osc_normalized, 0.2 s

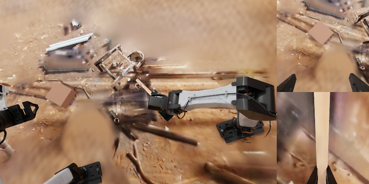R 167 -107 23, 12 2 -99, 42 -91 3, 15. L 281 439 310, 49 -2 -87, -3 -100 0, 94. Camera 3 -18 855, 35 3 -94, -28 -95 -14

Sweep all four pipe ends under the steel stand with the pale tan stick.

[-0.046, 0.104, -0.001, 0.002, -0.006, 0.048, 0.99, 0.000, 0.000, 0.000, 0.000, 0.000, 0.000, -1.00]
